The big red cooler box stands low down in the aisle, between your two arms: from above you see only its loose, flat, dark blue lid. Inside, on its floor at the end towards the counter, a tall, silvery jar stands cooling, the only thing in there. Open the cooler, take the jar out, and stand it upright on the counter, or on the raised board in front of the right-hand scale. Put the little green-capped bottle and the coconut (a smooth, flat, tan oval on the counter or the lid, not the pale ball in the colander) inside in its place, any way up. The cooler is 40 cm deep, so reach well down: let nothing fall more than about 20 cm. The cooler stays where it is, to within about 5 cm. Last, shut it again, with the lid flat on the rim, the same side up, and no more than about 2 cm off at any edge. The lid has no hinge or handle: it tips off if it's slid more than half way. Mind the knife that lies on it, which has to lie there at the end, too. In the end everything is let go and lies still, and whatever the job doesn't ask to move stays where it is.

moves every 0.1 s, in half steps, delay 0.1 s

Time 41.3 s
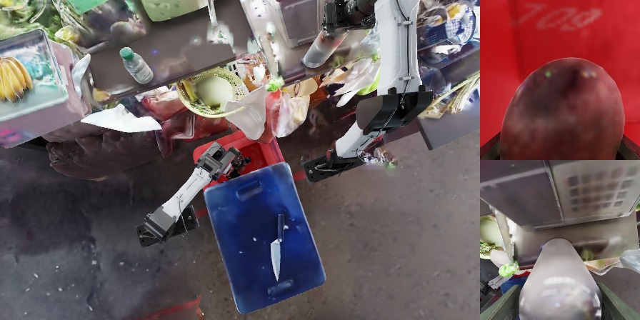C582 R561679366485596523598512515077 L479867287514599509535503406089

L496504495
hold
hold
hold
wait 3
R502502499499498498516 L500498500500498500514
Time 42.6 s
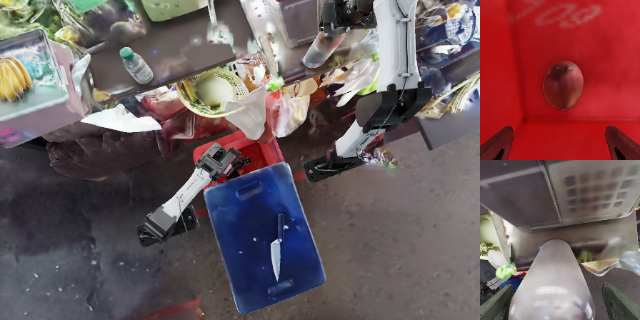C582 R561681367486597522598511515092 L478867286513599508536503407092

R496466491508498503500 L500474504
R494440487513498505500 L497450508
R487414473526494503500 L499408521500502500500
R479400461538488500500 L503378539503504496500
R476412449538484495500 L509376542505506496500
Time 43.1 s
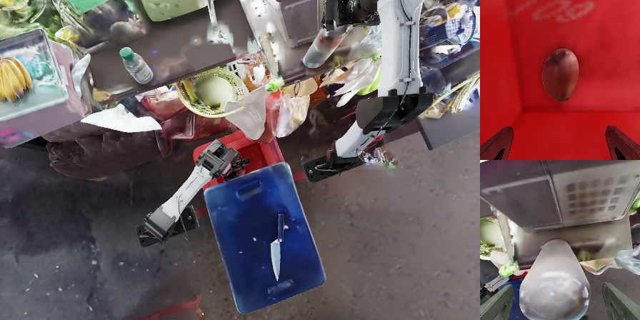C582 R561672365485594530598510517092 L477856285511599505536501407092

R469432448533480495500 L505390538504504494500
R469464448522482494500 L496406520
R478492464510486493500 L491436504
R475510466504486494500 L493434503
R472522465502486495500 L497424504
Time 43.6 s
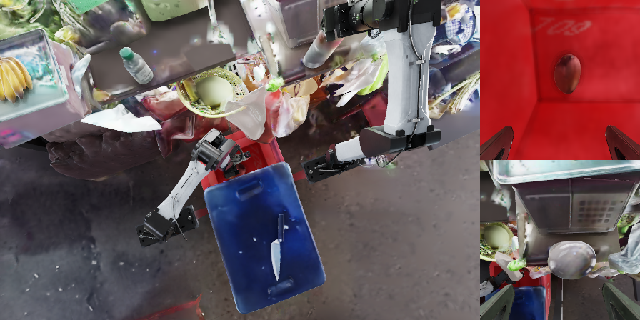C582 R556662357484587546596502529092 L477838289512599507535502406092

R464528457501484497500 L500410509
R472520465499486498500 L503426516499502494500
R474522464499486498500 L501428511
R469528464497486499500 L494424501
R465534459497484499500 L491414495495504498500
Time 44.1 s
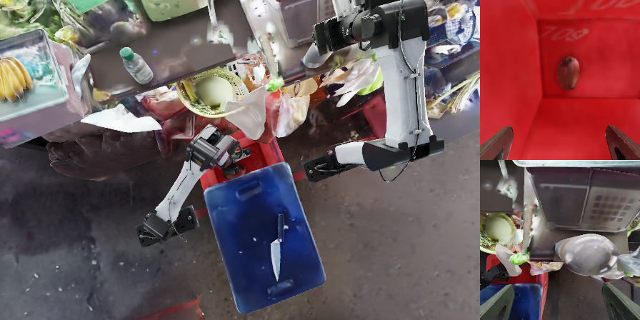C582 R551667352481588544592501538092 L478822290513599507535502406092

R473524466497488499500 L497430504
R475526466497488499500 L497428508500500496500
R472530465497488499500 L489424501
R467534458497486499500 L484412499496496497500
R473526466497490499500 L490430507
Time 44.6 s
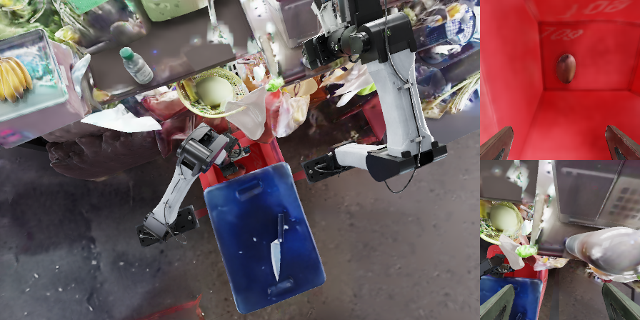C582 R546671347479588542589500546092 L478808290513599506534501406092

R475526466496490500500 L485430510499492494500
R473530466496490502500 L472430502498488496500
R468536460496488500500 L464418499496484497500
R475528466496492502500 L476434505500486496500
R476528465496492500500 L470436508501482493500
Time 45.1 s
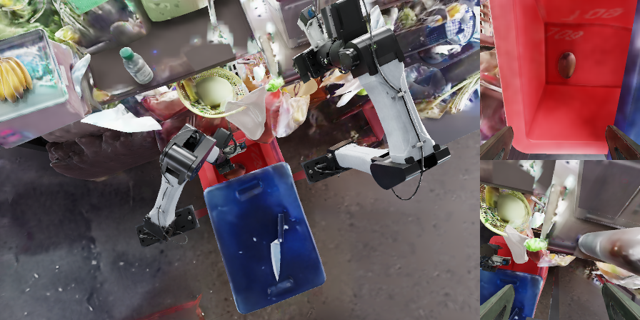C582 R540677340475589538584499555092 L474791292514599508540502409092

R474532464496492500500 L458438500497478495500
R469536459496488500500 L447428501497472495500
R477530467496492502500 L462442505500478496500
R479530466496492500500 L464440504500478496500
R476530463496492500500 L457438498498476496500
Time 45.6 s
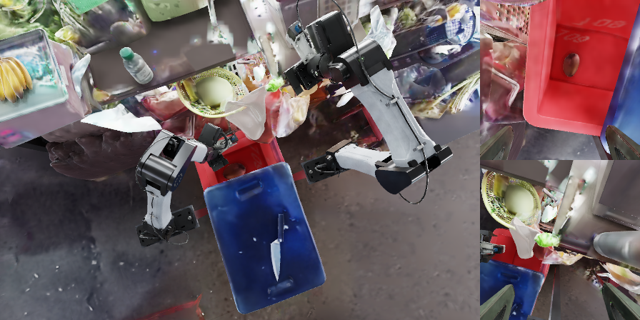C582 R535682335473590535579499561092 L468779294515598512552503415092

R471536458496488500500 L447430501500470496500
R479530466496492500500 L459444506502476495500
R481530465496492500500 L460446504500476496500
R478532464496492500500 L454444496498474496500
R475538457495488498500 L448432498500470496500
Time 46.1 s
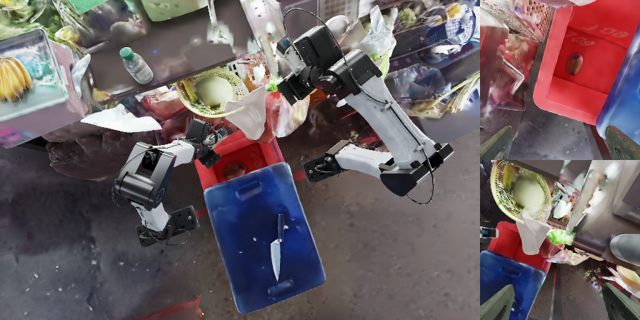C582 R529687330471590532573499569092 L459766295514598514565502424092

R483530464496492500500 L460446504502476495500
R483532464497492499500 L460446504502476495500
R482532462497490499500 L454446496498474496500
R481538456496488497500 L449432500500472496500
R487532464495492498500 L461446506502478495500
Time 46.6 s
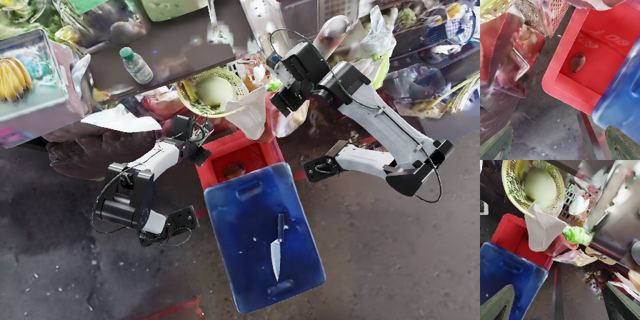C582 R524693323469591528566499575092 L450752295512598518577502436092

R487532464495490498500 L462444514505476496500
R485534460496488497500 L459436517505474496500
R482540453496486497500 L453420527508470494500
R489532463496490497500 L465432532511476495500
R491532462496490497500 L462436536509476496500
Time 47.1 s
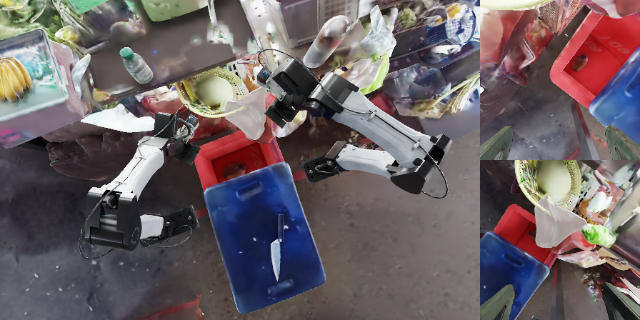C582 R521698317468592524558499582092 L442741297511597521586501450092

R490534460496488497500 L456438534506476495500
R486540453496484495500 L449428542508472494500
R493532461496490497500 L461438539509478496500
R492536460496488495500 L463440544511478495500
R491542453496484495500 L459442548509476496500
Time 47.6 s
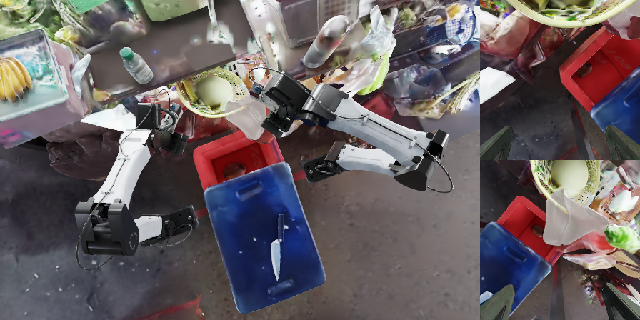C582 R517703311468593520549498587092 L435730302509597524593501463092

R490542452496484495500 L455442550509474496500
R490550443497478493500 L454448557509474496500
R487556435496474491500 L452458558507474497500
R490564427495472489500 L451466565505476497500
R490568427496470487500 L451470568505476497500
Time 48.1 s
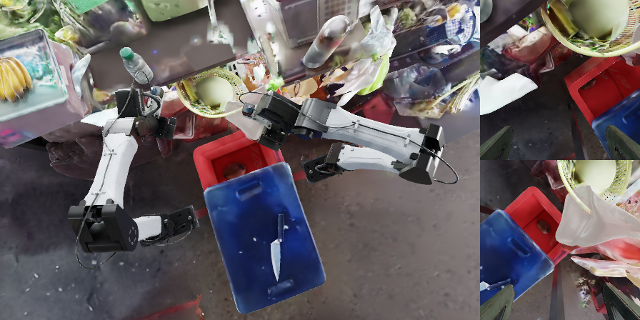C582 R513711300467593513532498595092 L427719313506594533597502478092

R492570428496470487500 L450474571504476498500
R492570428496470487500 L448476572504476498500
R497570428498470486500 L449478573504476498500
R497570428497468484500 L446478572506474499500
R497570428497468484500 L446478572506474499500
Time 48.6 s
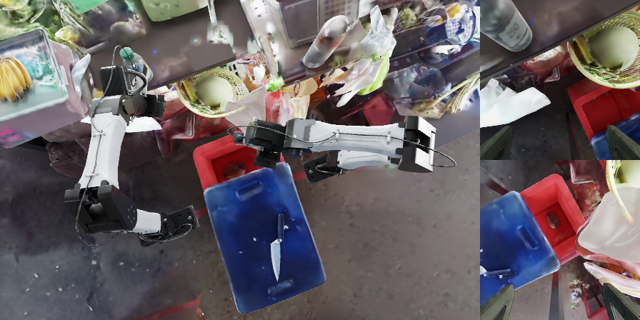C582 R508723286470595505510498599092 L419712329503592539600501491092

R497570428497468484500 L445478571504474500500
R500570427497466484500 L444480573504474500500
R503570428497466484500 L442482572504474500500
R504568429498466486500 L442484570504474500500
R506562435496468487500 L444486564504476500500
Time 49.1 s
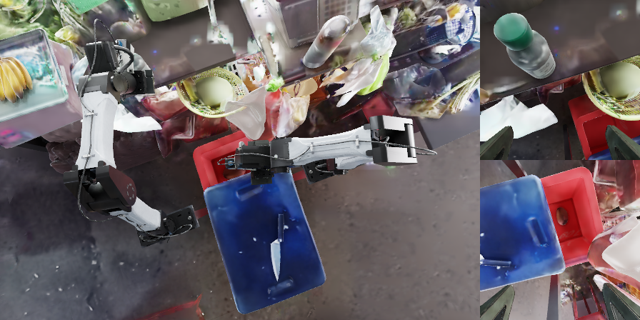C582 R503734273475597500488497599092 L412705344498590544600500505092

R511550448496476487500 L454492548503480501500
R516538464497482488500 L459496540500482500500
R513526472496488491500 L460500532500484500500
R511520477495490494500 L460502532501486502500
R512518479495492494500 L461506525500486500500
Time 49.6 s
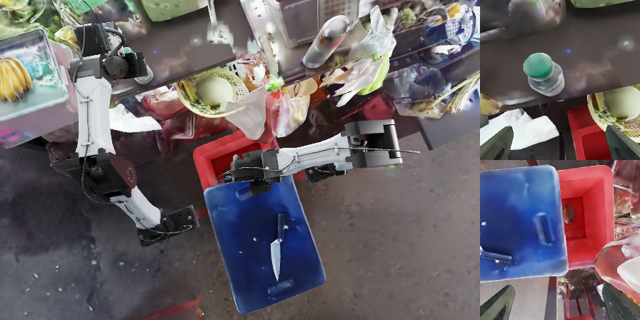C582 R503740267480598497477498597092 L407701353494588547599499513092

R510516480496492495500 L466508521498488501500
R510514480496494495500 L468510517498490501500
R511514481497496495500 L470510516498490501500
R513512485497496495500 L469510515498490501500
R511510486496496495500 L468510516498490501500
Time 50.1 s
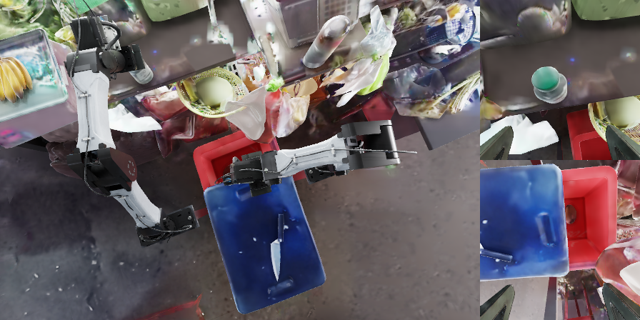C582 R503741266480598496475498597092 L405700356493587548599499517092

R510510489496498495500 L469512515496492502500
R512510488496498495500 L471514509496492502500
R510508489 L474516506496494502500
R509506491 L477516502496494502500
R507506497 L477516502496496502500
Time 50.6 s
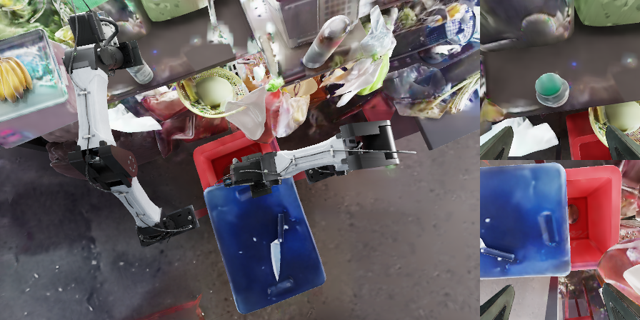C582 R503741264481598495474500596092 L404699358492587549598499519092

R506506499 L477518502496496502500
R507504501 L477518502496496502500
R504502500 L480516501
L489510501
L496502500
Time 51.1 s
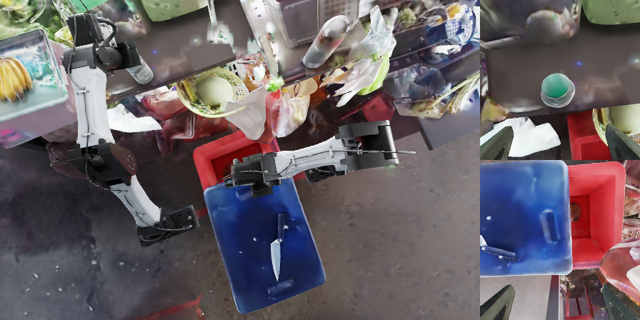C582 R504742264482598494474501596092 L401702358491588547598499521092

hold
hold
L497514512500500500484
L493528523503500501484
L491544531503500501491
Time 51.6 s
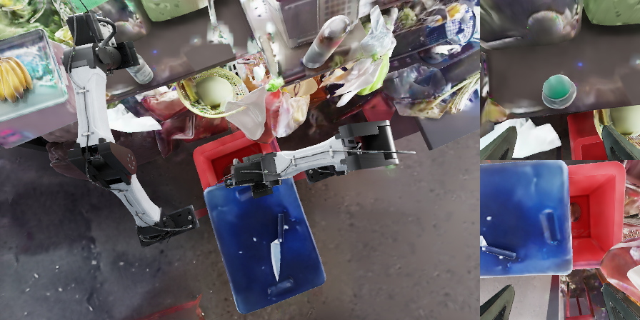C582 R504742264482598494474501597092 L401702360490587548598499521077

L491554531
L491556528
L492548526500500500500
L492532526
L494520520
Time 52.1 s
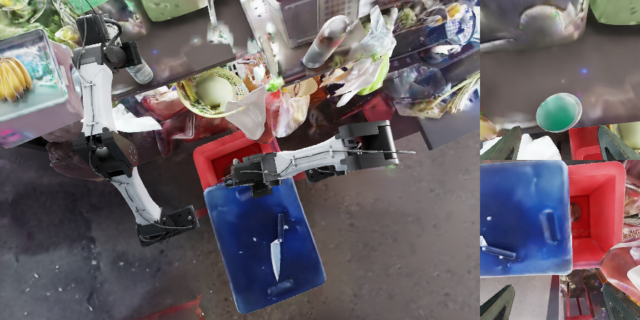C582 R504742264482598494474501597092 L399713366490587548598499521076

L493518519
L494516516
L494514516504500500500
L494514516
L495514513
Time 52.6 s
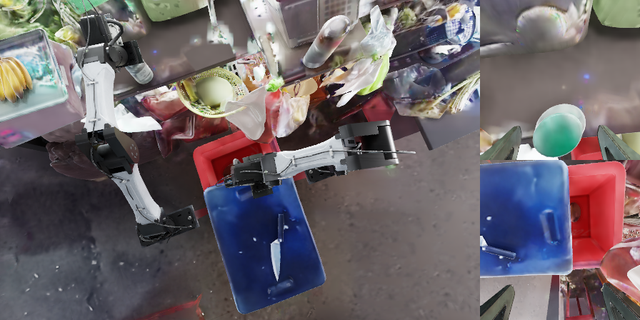C582 R504742264482598494474501597092 L398715369490586549598499521076

L498520510
L498514510
L499506507
L499498507
L498496505
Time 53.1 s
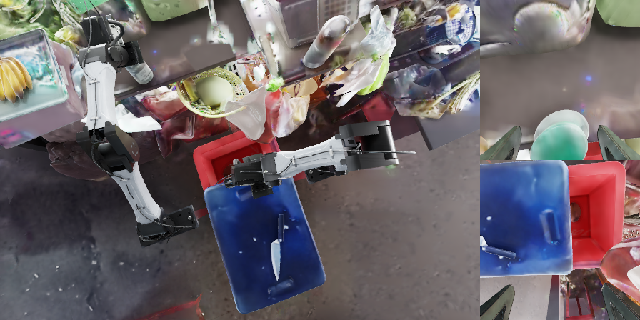C582 R504742264482598494474501597092 L398718369490587548598499521076

L500498504
L500500504
hold
hold
hold
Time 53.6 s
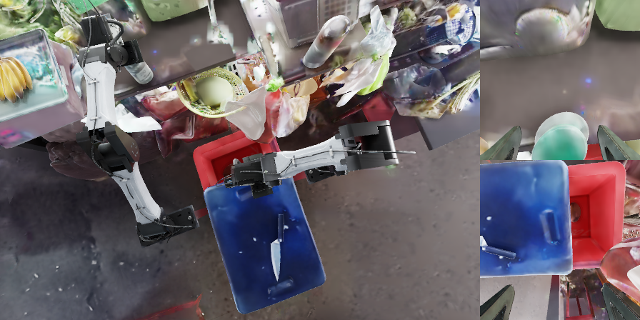C582 R504742264482598494474501597092 L398717370490586550598499521076

hold
hold
R512516479502488499500 L503496496500500500460
R523532456504476498500 L502488495500500500460
R528538451503474496500 L502484495500500500460
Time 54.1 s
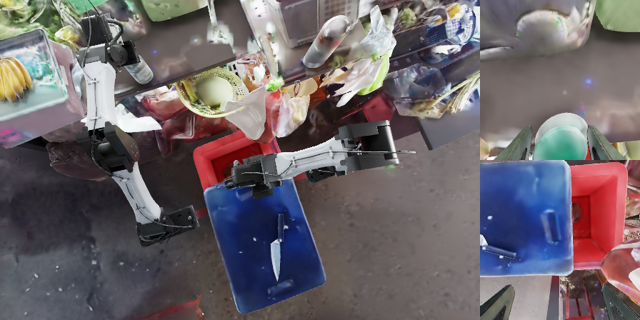C582 R506744260482598493469501595092 L398717370490586550598499521040

R532544451504472494500 L507458483498500501461
R534550450505472493500 L513430472498502501462
R538552446507468492500 L516404468501504502462
R528540466505478493500 L514402482508504503490
R527540467506476495500 L526402470512510503490
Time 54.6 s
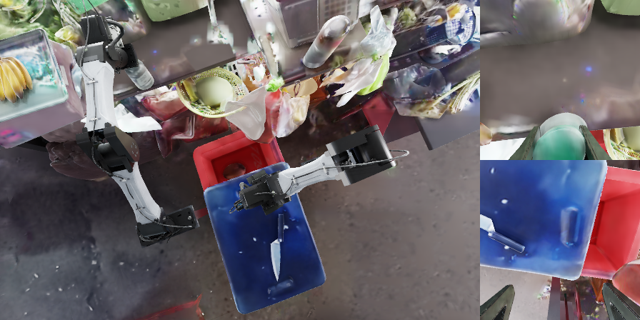C582 R512751249486599491451501587092 L399717364491590542598499521039

R528544458506472495500 L536402454515516504490
R537552447507466492500 L548408433511522504490
R541556447507466492500 L554424428508526503490
R539556448508466494500 L558444426505528502490
R539554448508466494500 L562460426503528501490
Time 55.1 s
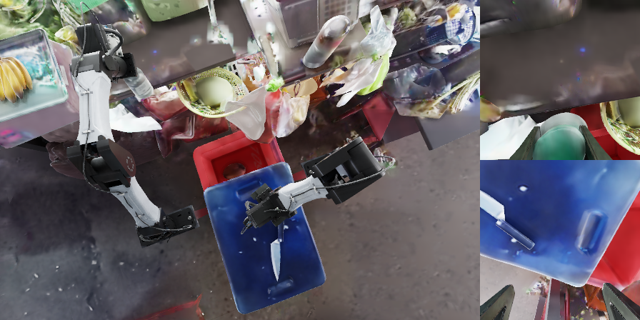C582 R519760237489599490433501575092 L403711352494591542599501513039

R537552447508466494500 L567464426502530499490
R530550441505466497500 L568464425504530500490
R522544434502468499500 L566462429504530500490
R516540426500468500500 L566466429504530500490
R516540422498468501500 L566474430504532500490
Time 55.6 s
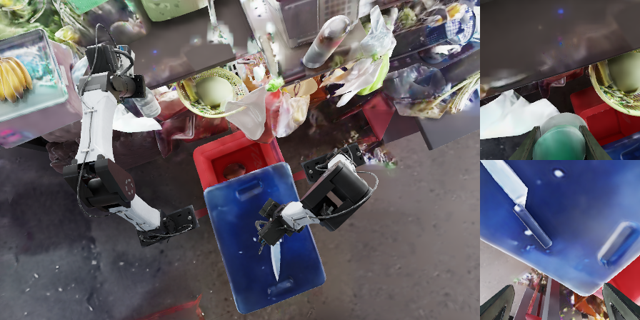C582 R528770226496600492418501557092 L412713336500593537600501498039

R516540422498468501500 L566482429504530498490
R517538421496470500500 L567488432502532499490
R518538418496470500500 L568494434503530501490
R519536415494470501500 L567498437503530501490
R520536413491470500500 L568506439503530501490
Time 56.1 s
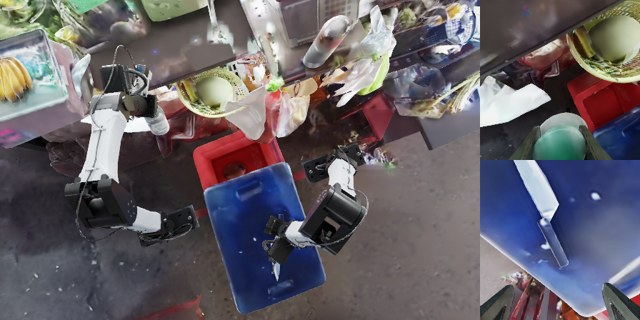C582 R534778211497599490408501539092 L423717322505595531598500482039

R522536412491472500500 L567514441503530501490
R523534414490472498500 L566518444503530501490
R525534413490472498500 L564524445501528502490
R522532412488472499500 L563528450501528502490
R522532412488474499500 L562530453501526502490
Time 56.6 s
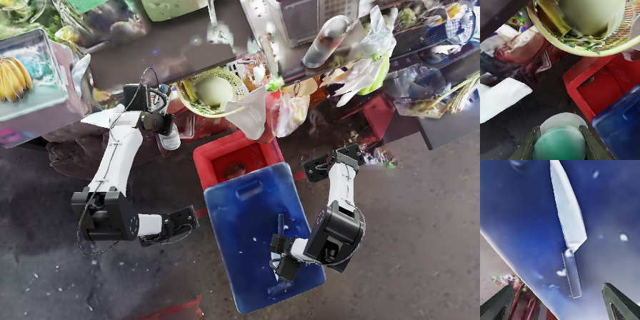C582 R539784195499599484403502522092 L434726311509596527594501466039

R524532411488474499500 L560534454501526502490
R526532410488472497500 L558536454502524504490
R526532410488472497500 L557536457502524504490
R526534410488472497500 L554538456500524504490
R527534412488472499500 L553542457499524507490
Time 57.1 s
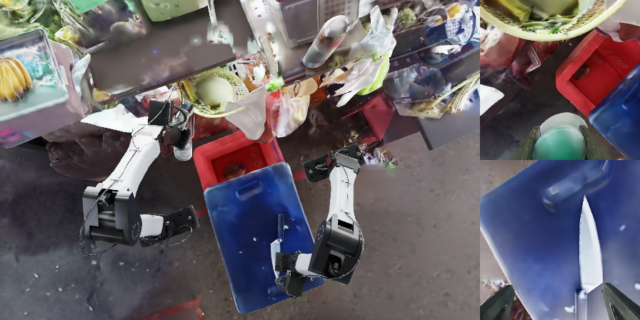C582 R544789178502597477400503506092 L445737303512597523587501451039

R528534416488472499500 L550546456499522507490
R530536419490472498500 L548554453495522507490
R530536419490472498500 L547562449493522508490
R531538421490472498500 L547564449493520508490
R531538421490472498500 L546564452493520508490
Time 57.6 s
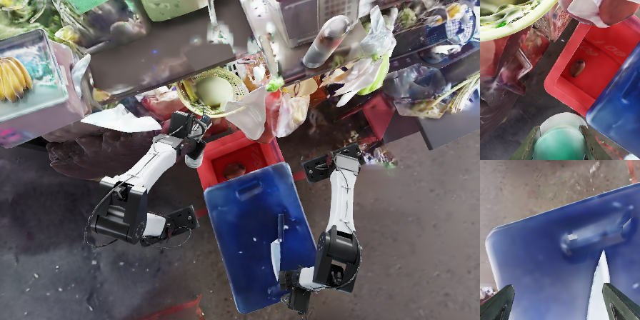C582 R550794160505595469401502490092 L456749296512597520579502438039

R531538421490470498500 L543566455493520508490
R532538423490470498500 L540566459492520506490
R531546425492474497500 L538570460494520505490
R531554430493476499500 L536572463494520505490
R529560435495478498500 L536574463494522505490
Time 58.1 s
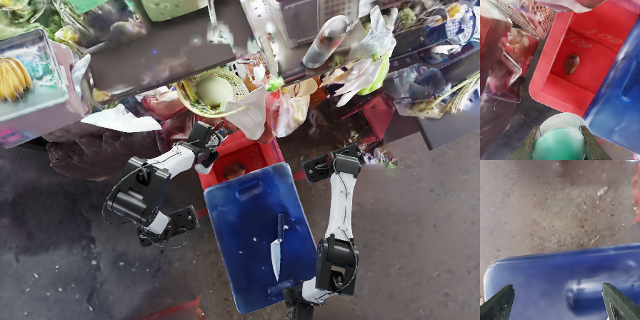C582 R555800144510593464403501475092 L465763291513598515569502428039

R525568450496484497500 L531576467495522507490
R520572457496490497500 L530576475496524506490
R516574468499494498500 L528574480495524504490
R514560478 L530572492497526504490
R511546486 L536570505500528500490
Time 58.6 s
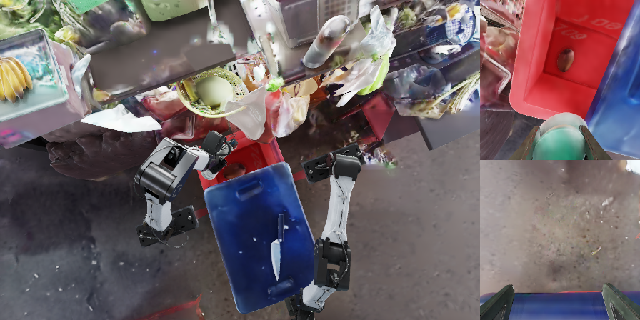C582 R559812135512593464405501469092 L469781286511599509559501419039

R507532488 L536570511502528499490
R502520490 L535572508502528499490
R501518497 L535574503501528497490
R502518504 L537572502499528498490
R503518505 L527576496497526499490
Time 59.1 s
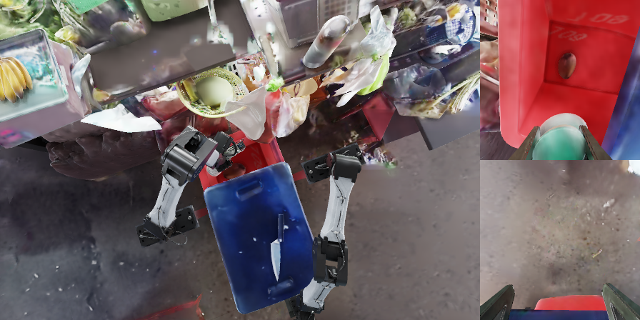C582 R559814133512592463405500468092 L474798289512599509547502412039

R503518507 L530576499499526498490
R503518505 L533572504500524496490
R503516505 L529574500498520496490
R502510504 L522576496498516496490
L520576495501512497490
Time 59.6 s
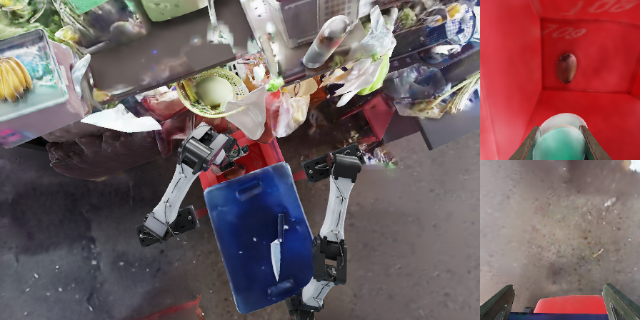C582 R559817134513593465405501468092 L477816290513599507538501408039

R500496496 L518576491501510497490
R500496496 L516578492499508498490
L514576493499506498490
L514576493
L514576493
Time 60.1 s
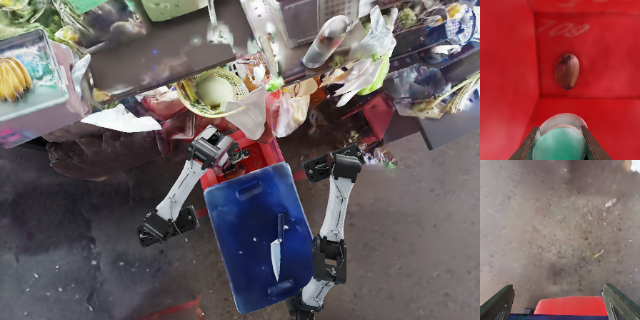C582 R559816133513592464405501468092 L477835290513599507536502407039

L516576492502504499490
L518576491
L517578490
L514574491
L512546492
